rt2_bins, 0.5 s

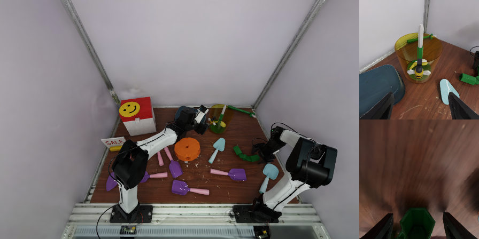R 287 -419 20, -5 20 -98, -97 -25 -1, 65. L 433 -79 205, 55 -73 -40, -79 -61 4, 79. Camera -49 63 800, 64 1 -77, 0 -100 -1

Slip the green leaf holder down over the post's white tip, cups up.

0 128 128 128 128 128 128 187 128 128 130 127 127 128 37
